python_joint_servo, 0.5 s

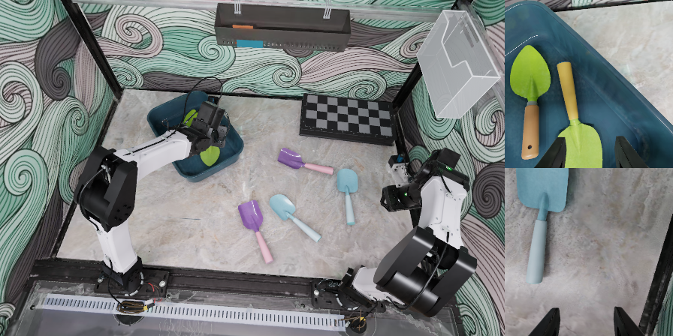R joints -30 81 61 -60 -8 -40, 243 -423 132, 24 3 -97, 17 -99 1, 46. L joints -27 109 77 -18 -18 -15, 464 119 125, 69 -2 -72, -8 -99 -6, 41. Camera -110 -36 893, 50 2 -87, 6 -100 1
right.servo_j([-0.515, 1.421, 1.071, -1.045, -0.142, -0.702])
right.gripper.move(0.046)
left.servo_j([-0.476, 1.905, 1.349, -0.310, -0.315, -0.257])
left.gripper.move(0.041)

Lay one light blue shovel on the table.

right.servo_j([-0.519, 1.420, 1.069, -1.051, -0.155, -0.703])
left.servo_j([-0.633, 1.870, 1.483, -0.618, -0.355, -0.067])
left.gripper.move(0.046)
